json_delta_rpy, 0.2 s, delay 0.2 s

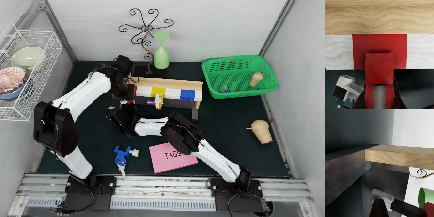R 397 175 46, 95 2 -32, 32 1 95, 0. L 359 177 164, 33 -4 -94, -8 -100 1, 32. Camera -153 -1 861, 54 1 -84, 2 -100 0

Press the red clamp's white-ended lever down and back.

{"right": {"position": {"x": -24.0, "y": -6.2, "z": 3.8}, "rotation": {"roll": -0.3, "pitch": 0.4, "yaw": -0.2}}, "left": {"grip": 0.00}}
